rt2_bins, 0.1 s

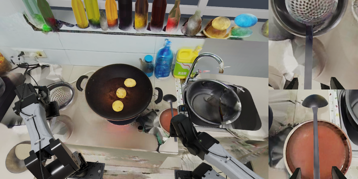R 233 -170 139, 69 6 -72, 7 -100 -1, 46. L 220 445 179, 35 14 -93, 36 -93 0, 48. Camera -107 22 905, 57 4 -82, 8 -100 1

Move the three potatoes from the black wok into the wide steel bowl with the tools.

0 129 129 125 128 128 128 131 128 128 126 128 128 128 123
